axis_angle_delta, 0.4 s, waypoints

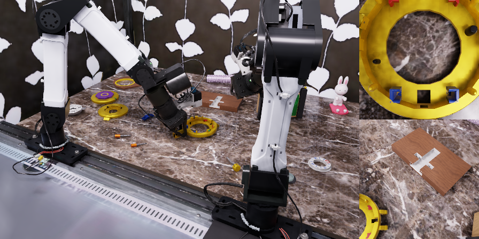R 366 -118 140, 54 59 -59, 77 -63 9, 47. L 244 20 18, 40 -23 -89, -50 -87 0, 21. Camera -500 -400 527, 76 44 -48, 49 -87 -1

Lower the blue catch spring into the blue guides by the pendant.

right rotation: -0.26 0.96 0.07 0.1; gripper: 4.8
left position: -0.1 0.1 -0.1; rotation: 0.70 0.70 -0.11 0.9; gripper: 3.4
